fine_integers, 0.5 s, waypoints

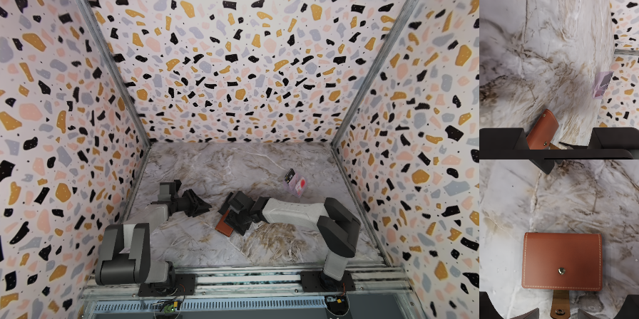R 206 26 38, 19 41 -89, 88 -47 -3, 45. L 270 166 93, 43 -71 -56, 30 -47 83, 21. Camera -133 61 883, 66 -4 -75, -3 -100 3
20562,2649,3774,-24253,-14405,-5652,4535,26968,16582,9289,20910,6020,3011,2098

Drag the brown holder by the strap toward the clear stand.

20980,3308,2539,-24311,-14108,-6290,4588,27022,16584,9312,20924,6023,3098,2200
